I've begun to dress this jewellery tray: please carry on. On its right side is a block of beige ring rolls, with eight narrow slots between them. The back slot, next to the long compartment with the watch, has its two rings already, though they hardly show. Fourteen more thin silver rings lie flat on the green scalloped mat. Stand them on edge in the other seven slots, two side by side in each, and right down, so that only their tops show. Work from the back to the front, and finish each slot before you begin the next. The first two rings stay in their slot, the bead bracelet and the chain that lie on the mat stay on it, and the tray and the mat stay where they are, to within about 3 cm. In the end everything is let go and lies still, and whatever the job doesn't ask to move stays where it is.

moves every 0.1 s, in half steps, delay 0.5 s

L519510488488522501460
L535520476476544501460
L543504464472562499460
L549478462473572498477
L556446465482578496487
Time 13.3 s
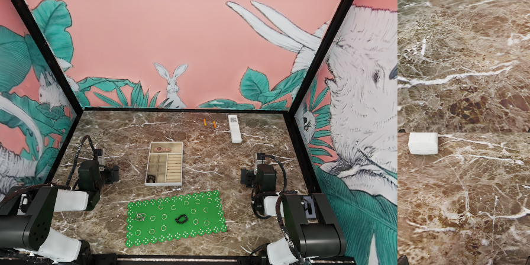C551 R564709369512555582599491492091 L400708371482554582598511514091

L562434463484580495500
L565432453482580496500
L568432443482578496500
L571428438482578496500
L573424434484576495500
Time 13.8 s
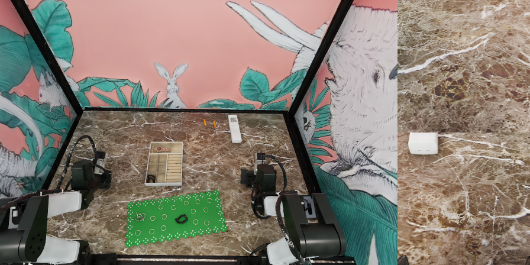C551 R564709369512556582599491492091 L404709366501565576599511489030

L573420431484576495500
L574420429484574495500
L575422427484574495500
L577430423481576495500
L579440425479576496500
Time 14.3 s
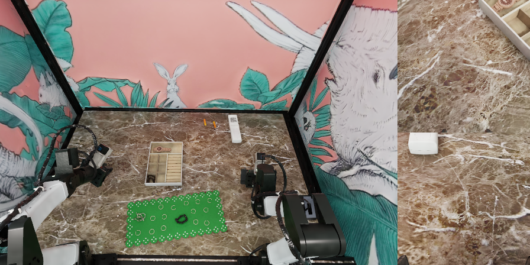C551 R564709369512556582599491492091 L413695362532570564585509448029

L574442426479574496500
L566448435481568495500
L559452442482564493500
L549462455484552492500
L545468463487542493500
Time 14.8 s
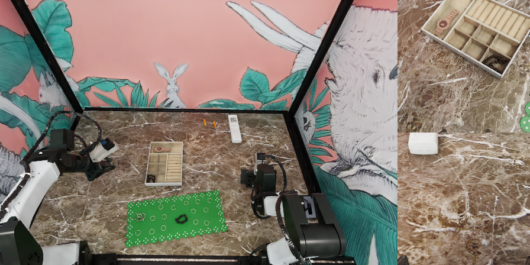C551 R564709369512556582599491492091 L423679356552575542556507417029

L538474471488526491500
L532476476493516490500
L524480479493510490500
L519482483493506490500
L518482484494504489500
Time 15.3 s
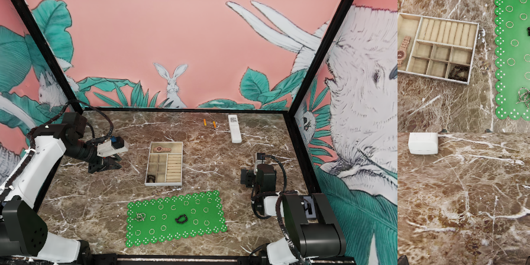C551 R564709369512556582599491492091 L434671352560579515521503402029

L516484485493504490500
L516486485493502490500
L515486486493502490500
L513486485493502490500
L510486487493502490500
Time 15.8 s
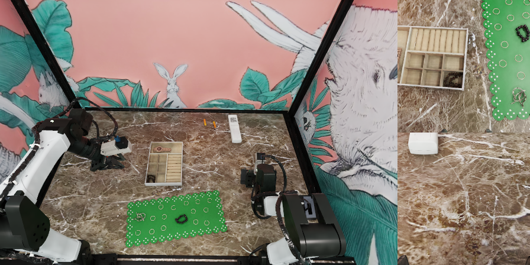C551 R564709369512556582599491492091 L437669351561579510513503401029

L510490490495502494500
L505494494
L502500496
hold
hold
hold
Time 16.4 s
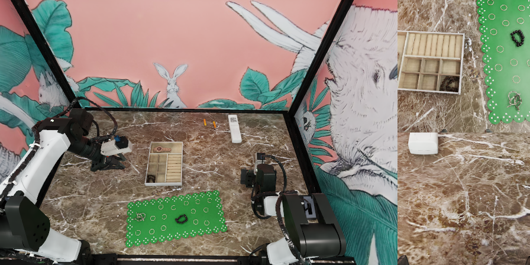C551 R564709369512556582599491492091 L438668350563577508512500401029

hold
L519502521510492493500
L540502540518484484500
L571512534522478473500
L589514525527474467500
L604514511531474461500
L611512511533472457500
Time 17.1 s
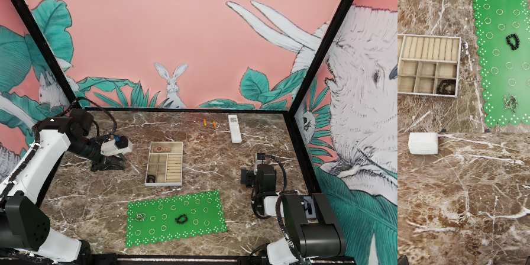C551 R564709369512556582599491492091 L439667349564576507512499401029

L612514508535474453500
L609510508535472451500
L598508506537472449500
L589502508538472448500
L573504510536474452500
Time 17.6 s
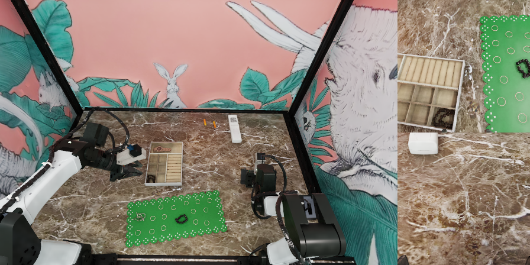C551 R564709369512556582599491492091 L454676347573567517519503402029

L562512508533476455500
L542522508525480466500
L524520512521482474500
L511508517517484482500
L503510513510486490500
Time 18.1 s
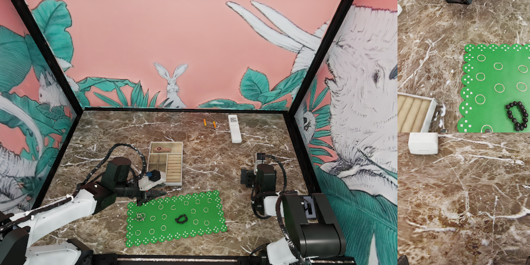C551 R564709369512556582599491492091 L474691337584549524525505403029

L508506517508490494500
L516506521506492498500
L518500524508492497500
L520490530509492496500
L514480532512490493500
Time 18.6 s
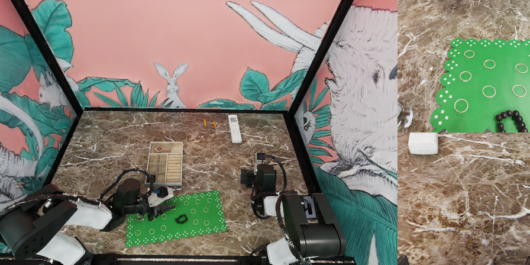C551 R564709369512556582599491492091 L480707331586544526528502404029

L510476530514490492500
L506474528514490492500
L505474526514490492500
L505474526514490492500
L505474526514490492500
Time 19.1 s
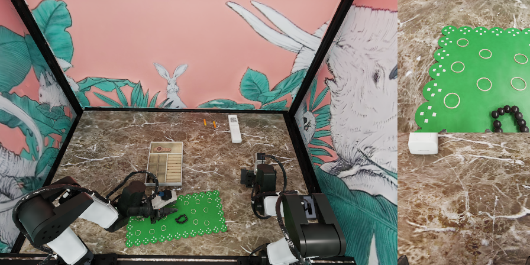C551 R564709369512556582599491492091 L482712330585547523526499404029

L505476524511490492500
L505480516508494494500
L503486510505496496500
L501492504
L501494502
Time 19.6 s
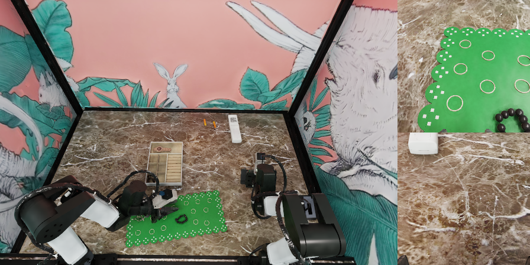C551 R564709369512556582599491492091 L482712331585547524527500404029

L502494499
L502496499
L502496499
L500496500
L500496500
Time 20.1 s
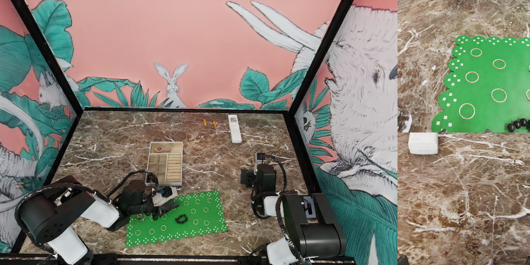C551 R564709369512556582599491492091 L483710334585544529531503405029

L500496500
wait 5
L510508503498502501500
L519514505497504502500
L528524507495506504500
L527540502492506506500
L523548497489506508500
L520544497490506507500
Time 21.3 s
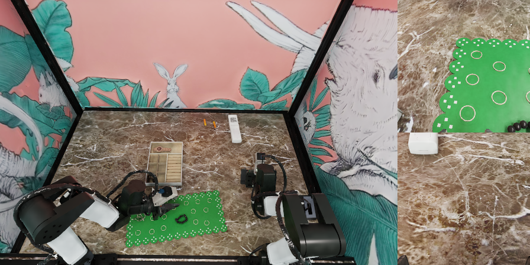C551 R564709369512556582599491492091 L483709334585543530531504405029

L519540498492504506500
L515542496492504506500
L508540494492504506500
L505534496492502506500
L504530495494502505500
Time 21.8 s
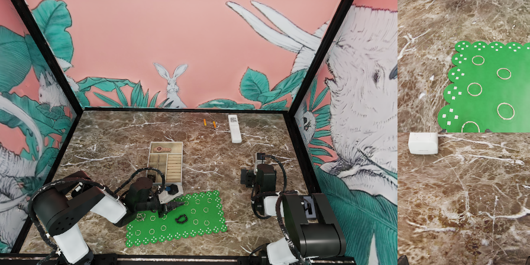C551 R564709369512556582599491492091 L488711337586544527529503404029

L502530493494502505500
L497532490494502505500
L497526490494502505500
L498520491495502504500
L498518491
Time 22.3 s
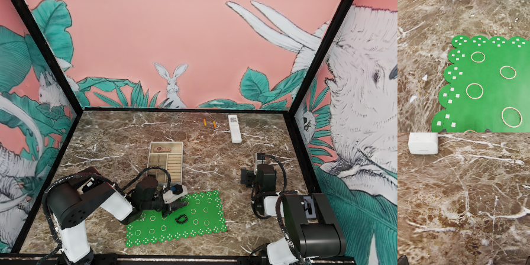C551 R564709369512556582599491492091 L491715338585546525527502404029

L498518491
L498516494
L498512494
L499506496
hold
L500504497
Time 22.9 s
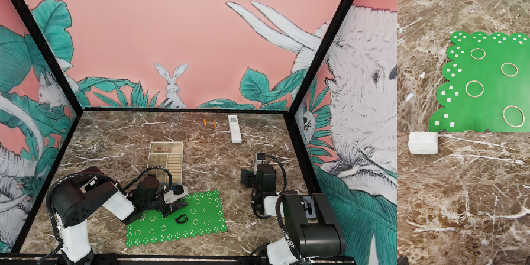C551 R564709369512556582599491492091 L491718337584548524527500404029

L499506498
L499504498
L499504498
L499504498
L499504498
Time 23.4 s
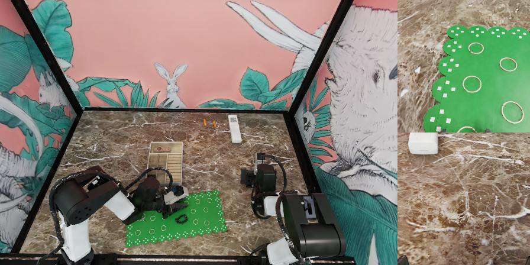C551 R564709369512556582599491492091 L491719337584549523527500404029

L499504498
L499504498
L499504498
L499504498
L499504498
L497504500
L497504500
L497504500
L497504500
L497502500498500501484
L499500498498500501484
L499500498498500501492
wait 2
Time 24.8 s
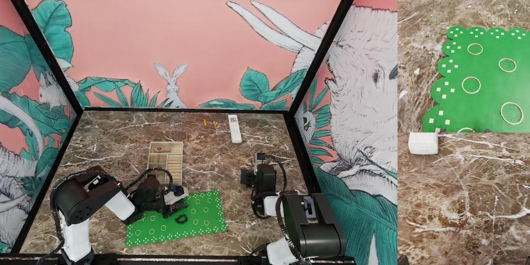C551 R564709369512556582599491492091 L491719337584548523526500403029

hold
L497486500498500501506
L497472500
L497464502498498501500
L499454508502496496500
L500446523501492494500
L499442536499486496500
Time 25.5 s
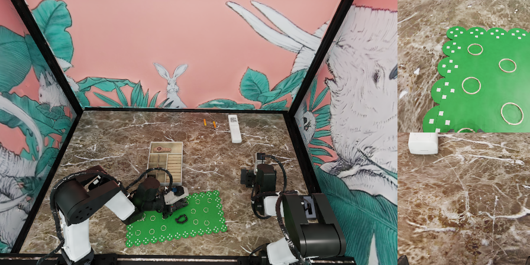C551 R564709369512556582599491492091 L491719337584549523526499403018

L496438548493482498500
L492438559487476500500
L482452562478470507500
L476466558470468513500
L469476551463466518500
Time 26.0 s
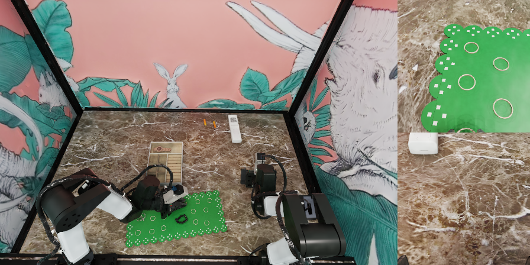C551 R564709369512556582599491492091 L490716335582553521527496404018

L465482549460464523500
L461482545458464524500
L460482543457464526500
L456486538455464527500
L454494535453462528500
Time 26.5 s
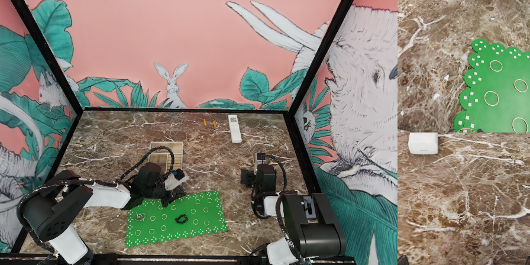C551 R564709369512556582599491492091 L489709344577559523539484409018

L455502534453464531500
L458504534453464531500
L461498538456466531500
L459494539457466530500
L458496537459466529500
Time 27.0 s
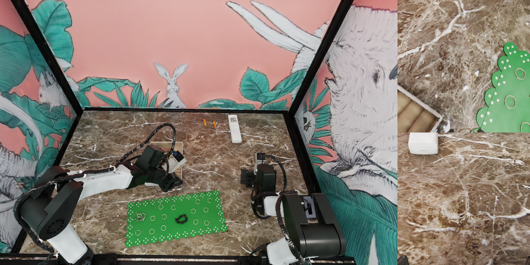C551 R564709369512556582599491492091 L484705353564574520559469426018

L457498536457466530500
L457500533457468530500
L460500533459468532500
L459500532460468530500
L459502532462470529500
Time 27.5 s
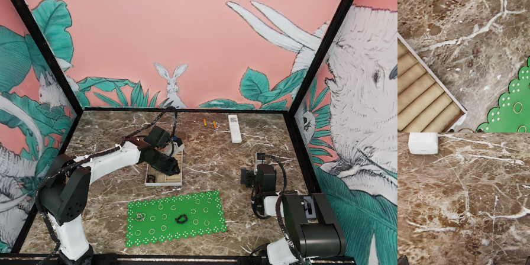C551 R564709369512556582599491492091 L480702362549587509577463448018

L460506533468472527500
L463508533471474525500
L467512530479478521500
L472514529483480518500
L476518521488484514500
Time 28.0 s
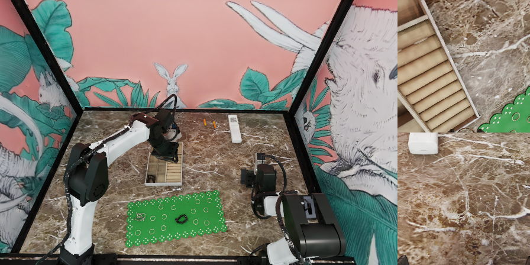C551 R564709369512556582599491492091 L477700372536593497589465471018

L479520521493488510500
L481522515494492509500
L484522515498494507500
L483528511495496506500
L482534506493496508500
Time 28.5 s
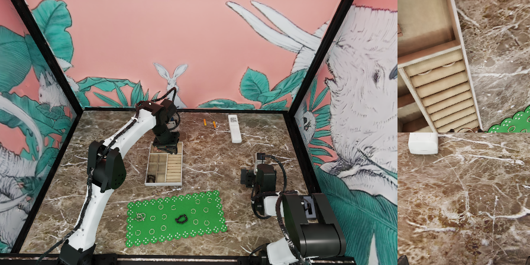C551 R564709369512556582599491492091 L475700382529595491594470486018

L484532505493496508500
L482528503493496508500
L484516502498496507500
L485510504499496506500
L484508505499496506500
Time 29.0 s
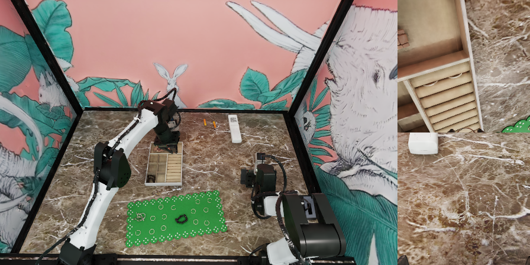C551 R564709369512556582599491492091 L475703384527596490595472489018

L484504505
L485504507
L485504507
L486502505
L490502503
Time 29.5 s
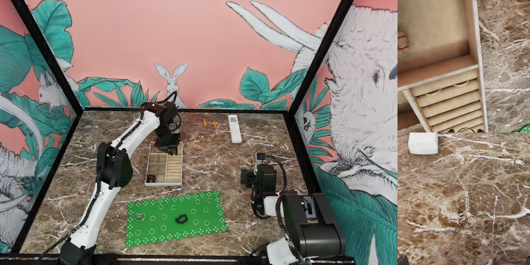C551 R564709369512556582599491492091 L475707384526596487596473490018

L494502499
hold
hold
hold
hold
L498508501497498500500
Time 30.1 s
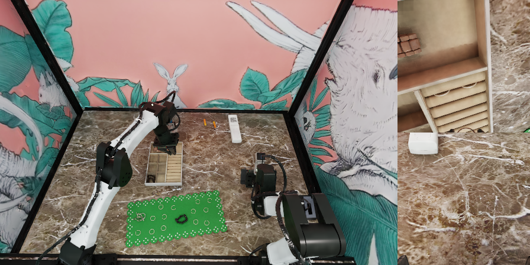C551 R564709369512556582599491492091 L473707385524596488596475492018

L496514505497494500500
L496518505496494501500
L496524505
L497528502
L500526503496500501500
L501522502
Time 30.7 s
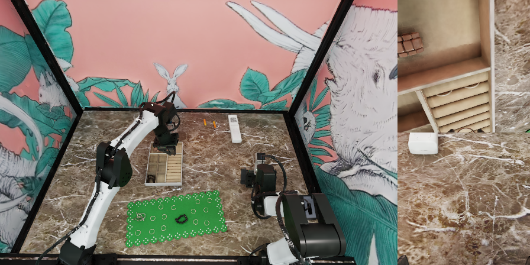C551 R564709369512556582599491492091 L473708385524596487597475492018

L502514506
L501508504
L501506504
L501506504
L501508504
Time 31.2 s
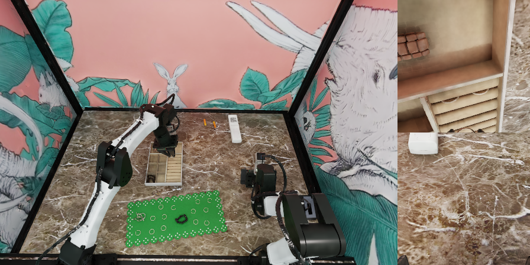C551 R564709369512556582599491492091 L472711384523596485597476495018

L501506504
L502506503
L502502503
L502498503
L504496502
L504496502
L503496500
hold
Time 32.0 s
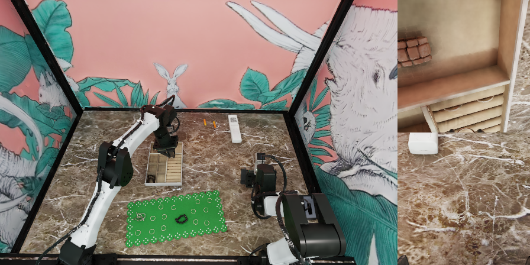C551 R564709369512556582599491492091 L472713385522596484597477495018

hold
hold
L500508497496500501500
L499518496
L498520494494500502500
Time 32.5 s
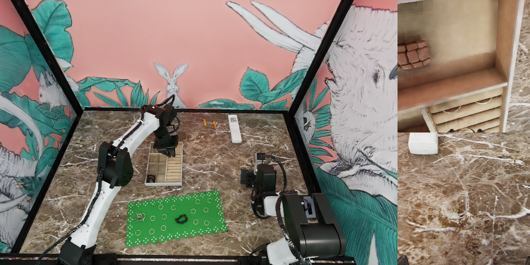C551 R564709369512556582599491492091 L472713385523596485597476495018

L496522491492500503500
L497516492494500502500
L498512494
L498504494
L498502497
L498502494
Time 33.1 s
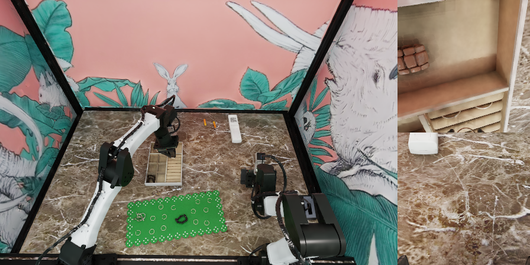C551 R564709369512556582599491492091 L472714385523596485597476495018

L496502495
L498502494
L498502494
L498502497
L498502497
hold
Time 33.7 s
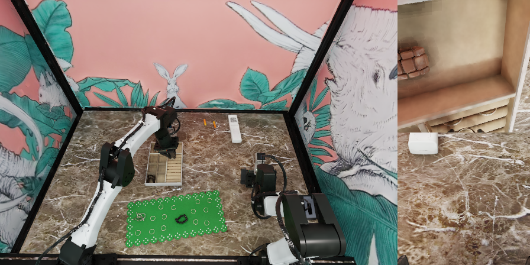C551 R564709369512556582599491492091 L472716385523596483597476496018

hold
hold
hold
L501502502
L501504502
hold
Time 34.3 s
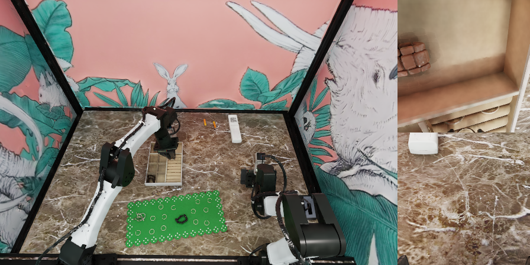C551 R564709369512556582599491492091 L472716384522596482597477496018

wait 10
L501502502
hold
hold
hold
hold
L500500500501500502514
L499498498500500500506
L497496500
L490494500
L491482502504500502500
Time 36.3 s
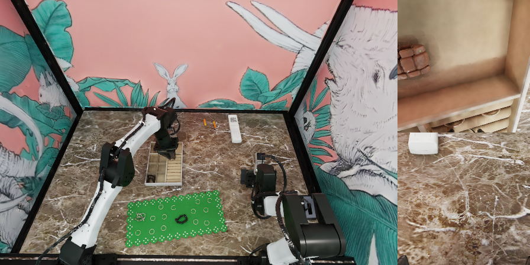C551 R564709369512556582599491492091 L472716384522596482597477496018

L488470501507498502500
L488464497507500502500
L488458494
L488458494
L488458494
